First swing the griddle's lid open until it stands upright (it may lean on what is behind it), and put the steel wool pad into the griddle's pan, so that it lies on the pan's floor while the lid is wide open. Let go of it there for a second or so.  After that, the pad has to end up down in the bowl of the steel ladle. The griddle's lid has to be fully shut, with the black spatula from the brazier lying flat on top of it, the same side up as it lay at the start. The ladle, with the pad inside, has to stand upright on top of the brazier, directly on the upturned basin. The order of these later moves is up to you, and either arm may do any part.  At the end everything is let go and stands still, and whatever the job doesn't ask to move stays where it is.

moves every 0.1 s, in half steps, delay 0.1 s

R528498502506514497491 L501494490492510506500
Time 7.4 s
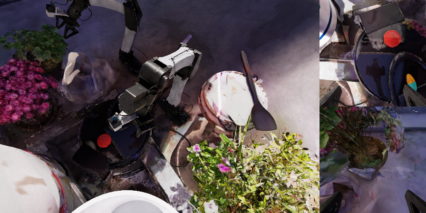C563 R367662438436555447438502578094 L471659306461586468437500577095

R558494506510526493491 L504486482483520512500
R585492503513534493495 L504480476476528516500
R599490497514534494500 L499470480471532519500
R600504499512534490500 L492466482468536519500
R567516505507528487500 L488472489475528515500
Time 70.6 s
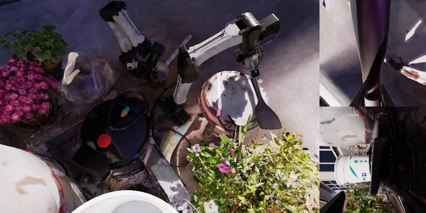C563 R470688379454506411500600506086 L602656383545589509411545499025

hold
R473504502507508510500 L483484486501486496490
R448506503515514522500 L467466471504472493490
R422498501520520525500 L454458456503462489490
R407490500526522525500 L444454455500454486490
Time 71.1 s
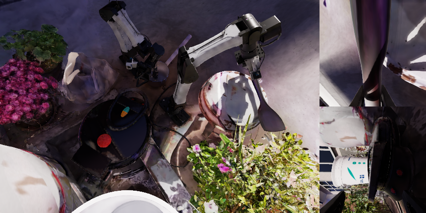C563 R466689379450506413495599510086 L602655379545589510411546495025

R416488498526518522500 L447460469498454484490
R429478493527512512500 L454464476494460483490
R439470489526506502500 L463464478491466480490
R439460486524504495500 L464460474488470478490
R454472490518500492500 L470466482491476480490
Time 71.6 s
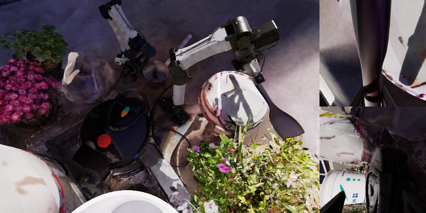C563 R449681378436512424492597522086 L594647368552584514419554477025

R450456494515496484500 L461448474487482473490
R443436496511494474500 L454428467481486465490
R431402506501496467500 L442408453478494457490
R435392519493492463500 L432396452475500451490
R446404534495488468500 L427400452473510453490
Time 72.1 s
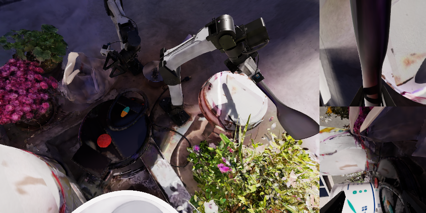C563 R434664377434521428508597521086 L586636359566575507431564467025

R452414545495486470500 L428408451472516457490
R464432549497486477500 L441430455479520467490
R476448549497486483500 L454446459484522474490
R484460543498488487500 L464460466490522479490
R492472531500488492500 L474466475492516482490
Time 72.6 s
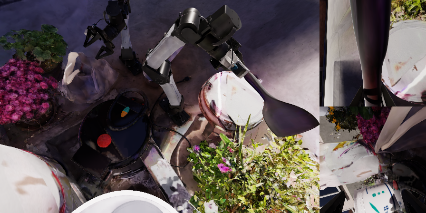C563 R422643388436523427523597511086 L571621350581557488443575466025

R491472533500492494500 L475470474497520483490
R487466543498496496500 L475474474500522483490
R480454556496500499500 L471472472502526483490
R487458546 L475474479502522483490
R487464548499500501500 L484484479507522487490
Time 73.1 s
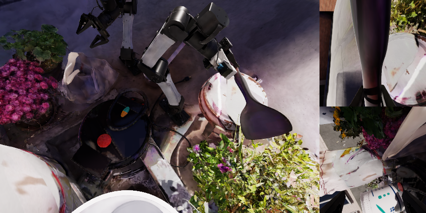C563 R416634398434524429527596507086 L564618345582552474443578473025

R486468550500504503500 L487494476510524490490
R482462560500508503500 L488502472511528491490
R488468547499504504500 L491502478510522493490
R489470550503508506500 L494508478513522493490
R484474551507512507500 L495512470515526495490
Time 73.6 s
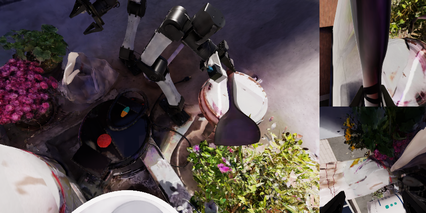C563 R410627410426522437526596503086 L560618340578552464441580487025

R480470556507516507500 L498518473518526495490
R466472553513524507500 L502526472523530497490
R457482542518526504500 L505538466527534498490
R468494516518514501500 L503526470520528497490
R456502511520516497500 L503528467521530498490
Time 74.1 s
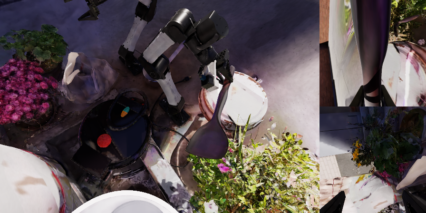C563 R402620425412522457524597502086 L559624334568558455439578509025

R447504516520520497500 L506532464523530497490
R452498518516518498500 L508530469520526499490
R445502520516518498500 L509534467520526499490
R440504523515518495500 L511534469521526498490
R438502524514520497500 L506536467521526498490
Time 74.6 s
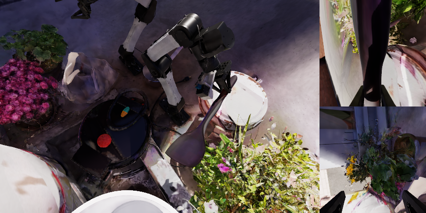C563 R392622430408531476529595510086 L558630328558566451440575530025

R434506523514516494500 L506534467520526497490
R431512526514516494500 L506534470520526497490
R427510539514520494500 L508536472520526497490
R447504524508510497500 L508524477515520495490
R448502525507508498500 L505526474514520497490
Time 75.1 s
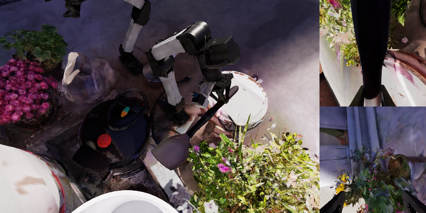C563 R377627438409541497540591514086 L557638322547573451445568549025

R444508530506508497500 L499528472514522497490
R437504540507512498500 L498536470517524497490
R447500527506508500500 L501528476514520497490
R444504527504506498500 L502526477514520494490
R443508534504506498500 L498526476514522494490
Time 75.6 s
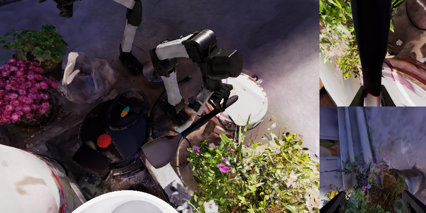C563 R367633446414549510550585514086 L555643317538579452452561563025

R436510547504510498500 L492534470517526494490
R446508531503506500500 L497526477513520493490
R446510531501504499500 L494524480513520493490
R446512537501504499500 L490522479511522491490
R442516550501506499500 L481526474513526493490
